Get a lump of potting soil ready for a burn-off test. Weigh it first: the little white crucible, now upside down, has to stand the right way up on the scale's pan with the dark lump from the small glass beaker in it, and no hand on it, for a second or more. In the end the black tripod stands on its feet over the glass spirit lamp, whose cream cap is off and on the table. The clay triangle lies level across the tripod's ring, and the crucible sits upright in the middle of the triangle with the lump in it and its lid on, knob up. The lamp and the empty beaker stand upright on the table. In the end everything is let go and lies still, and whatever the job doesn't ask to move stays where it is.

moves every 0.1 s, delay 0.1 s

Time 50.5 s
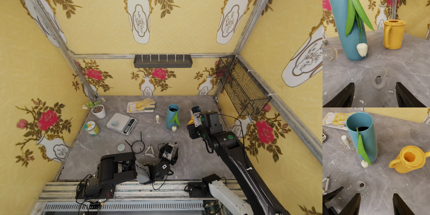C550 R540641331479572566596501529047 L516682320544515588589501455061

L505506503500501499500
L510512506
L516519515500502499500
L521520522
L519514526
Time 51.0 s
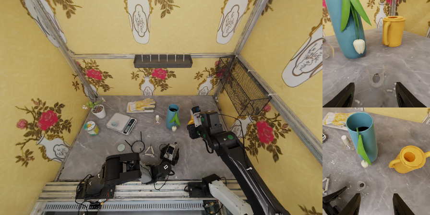C550 R540641331479572566596501529047 L519687321544515588589502455061

L516508528500501499500
L511504521
L509503515
L506504508
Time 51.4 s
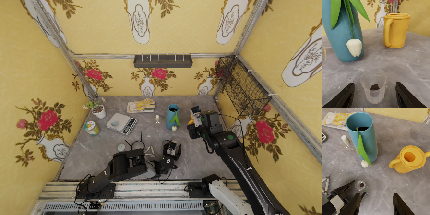C550 R540641331479572566596501529047 L523690328544514589590501456061

L504504506
L504503505
L503502505
L503502505
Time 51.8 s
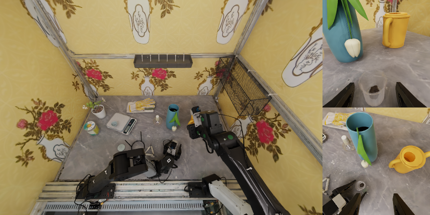C550 R540641331479572566596501529047 L523691329544515589589501455061

L503502505
L502502504
L501503502
L501502500
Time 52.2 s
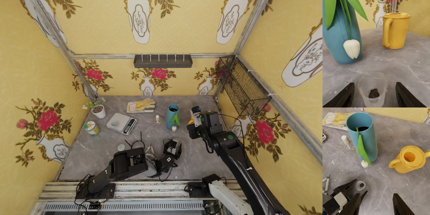C550 R540641331479572566596501529047 L524691330545514588589501455061

L500502500
hold
hold
hold
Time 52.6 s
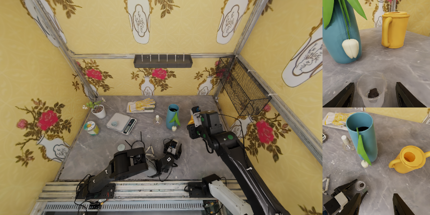C550 R540641331479572566596501529047 L524691330545515588589501454061

L500500503500499500494
L500500505500499500494
L500500504500499500460
L500500502500500500460
L500501500500500500462
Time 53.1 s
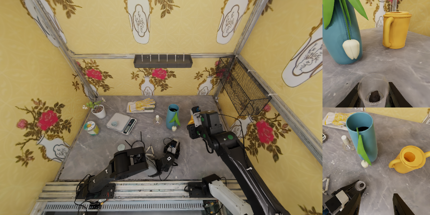C550 R540641331479572566596501529047 L524691331545515588589501455033

L501501500500500500467
L500501500500500500467
L500500500500500500467
L500498499499500502490
L499495499499500503490
L498483499499500504490
L497470499498500504490
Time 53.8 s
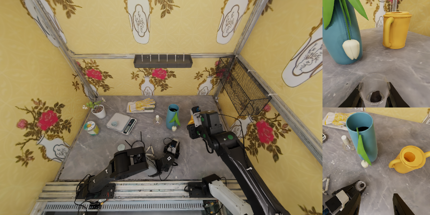C550 R540641331479572566596501529047 L524691331545515588589501455033

L492457498498500503490
L487446498
L477447497497498500490
L470455497495497501490
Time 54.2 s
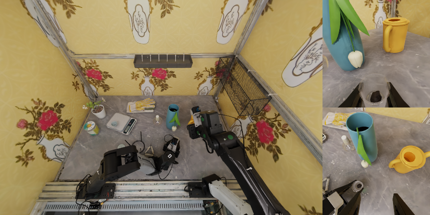C550 R540641331479572566596501529047 L523681330545519587589505454033

L456463496489493502490
L447469496484490502490
L434468498477484498490
L424468499472479493490
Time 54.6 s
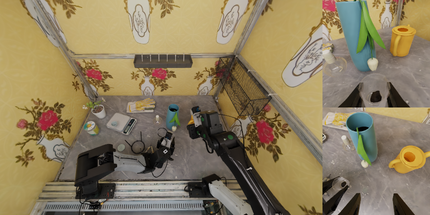C550 R540641331479572566596501529047 L509665330538530587592500460033

L418473501468474488490
L417477501466472484490
L421481503466469481490
L422484503466468478490
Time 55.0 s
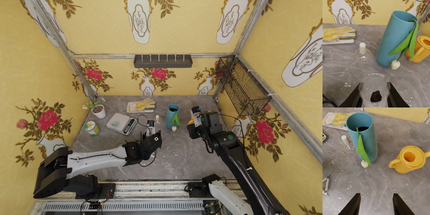C550 R540641331479572566596501529047 L489655333524548585597479484033

L426489505467466477490
L428492505469465476490
L434495505471464476490
L438497504473464476490
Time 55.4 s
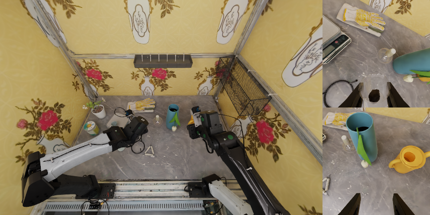C550 R540641331479572566596501529047 L466650340509568573587459527033

L443499505475463476490
L447503507476462477490
L452510508477462479490
L455514509477461480490
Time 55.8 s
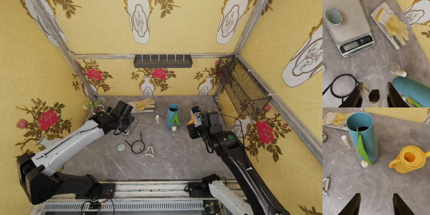C550 R540641331479572566596501529047 L447649346500582557557453567033

L460516510478460480490
L463515512479459480490
L468519516483461482490
L471522519485462483490
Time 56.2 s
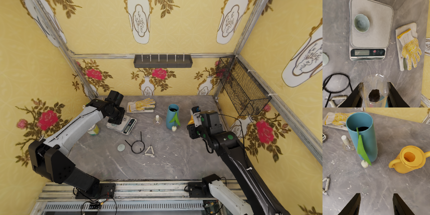C550 R540641331479572566596501529047 L432655355497592538515462592033

L475528522490471487490
L477532525493478491490
L483528517496487495490
L488520513498493498490
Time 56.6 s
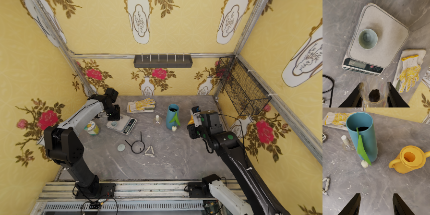C550 R540641331479572566596501529047 L422666363498597526483475595033

L495506507501496499490
L498499502
L500496499
L499497498
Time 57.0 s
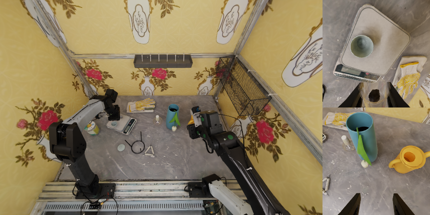C550 R540641331479572566596501529047 L420670366499597526480475595033

L499497497
L499497497
L499497497
L499497497
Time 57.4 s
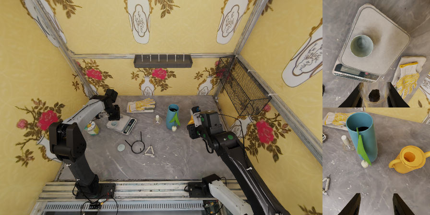C550 R540641331479572566596501529047 L420670366499597526478475594033

L499497497
L499497497
L499497497
L499497498
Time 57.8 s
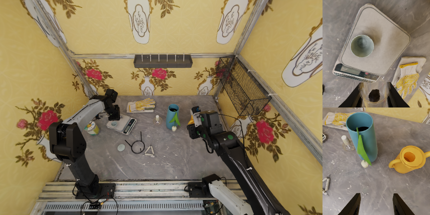C550 R540641331479572566596501529047 L420670366499597525478475594033

L499497498
L499498499
hold
hold
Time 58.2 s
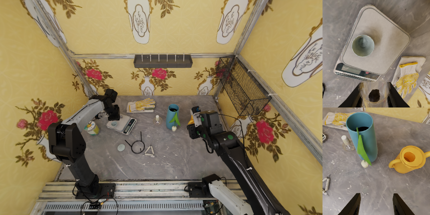C550 R540641331479572566596501529047 L420669366499597526478475594033

hold
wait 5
L506500504502501494490
L511500508505502487490
L511501509508501480490
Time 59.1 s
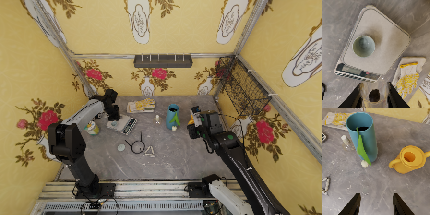C550 R540641331479572566596501529047 L420670365500597525478475594033

L509499509510501475490
L507498508511501473490
L506498509512502472490
L507498508512502473490
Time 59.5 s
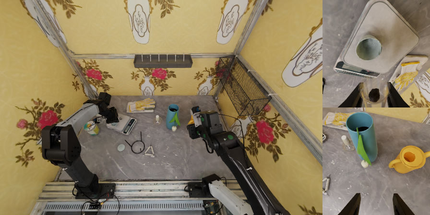C550 R540641331479572566596501529047 L419673364517594529469477592033

L507497507512503474490
L508493507511503476490
L508490508511504478490
L508487509512504479490
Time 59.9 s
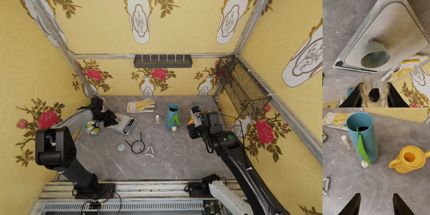C550 R540641331479572566596501529047 L417676363536587535461479590033

L507487508512505479490
L507487507511505480490
L506487507511504480490
L506488506511504481490
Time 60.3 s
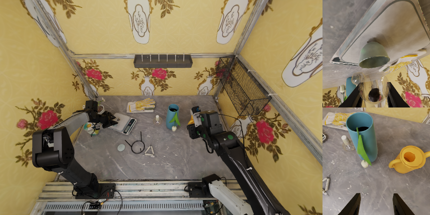C550 R540641331479572566596501529047 L417676363549577540458481589033

L506489504510504482490
L505488505510504482490
L505488506510504483490
L505489505509504483490
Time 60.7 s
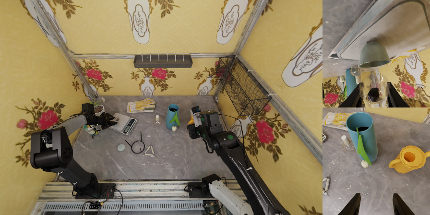C550 R540641331479572566596501529047 L416675363560566545455482587033

L505491504508504483490
L503495503507503484490
L502499502505503485490
L501503501502502487490
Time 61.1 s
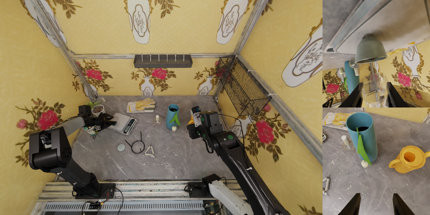C550 R540641331479572566596501529047 L415673363566558548453481586033

L501506501500501490490
L502504501500501492490
L504502501501501493490
L504501502501502494490
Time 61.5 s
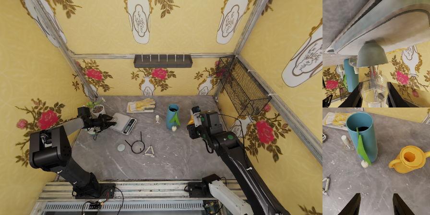C550 R540641331479572566596501529047 L414675362568555549452483586033

L504501502501502494490
L504500502501502494490
L504500502501502494490
L503500502501502495490
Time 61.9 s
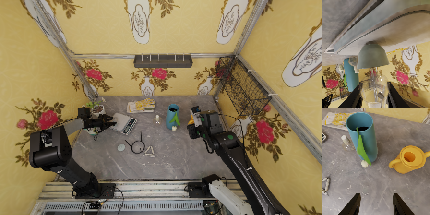C550 R540641331479572566596501529047 L414675362570553549452484586033

L502499502501501496490
L501498501
L500498501
hold
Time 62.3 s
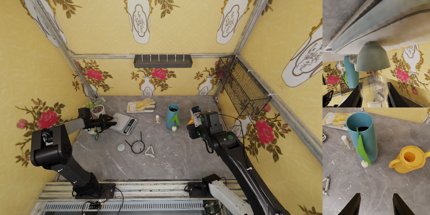C550 R540641331479572566596501529047 L415675363572550548452485587033

hold
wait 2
L498505496494498508490
L495508492488497515490
L494503491484497529490
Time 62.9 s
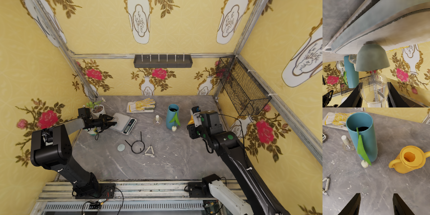C550 R540641331479572566596501529047 L414676363571552548451486586033

L493494492483498540490
L497485494485501548490
L496483494486502552490
L497486494489502551490
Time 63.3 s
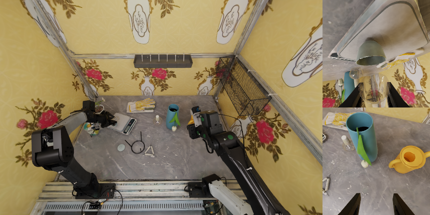C550 R540641331479572566596501529047 L416674364549577540456483588033

L498488494491502550490
L502486490499508543490
L506481489506514537490
L509477481513522532490
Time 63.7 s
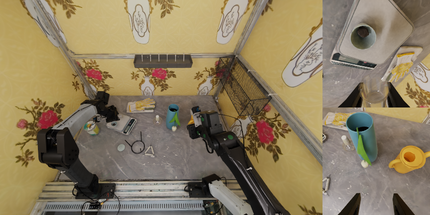C550 R540641331479572566596501529047 L422668365518592534474471592033

L513466477520530529490
L520462473524534528490
L525461478527535528490
L533467480528535529490
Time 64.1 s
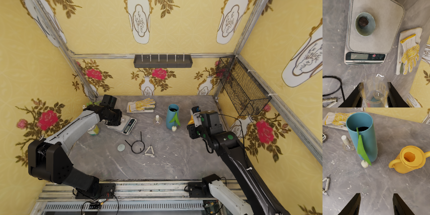C550 R540641331479572566596501529047 L431662355508589544509455589033

L537471482529533529490
L545473484531531528490
L550472486534529527490
L557473488536527525490
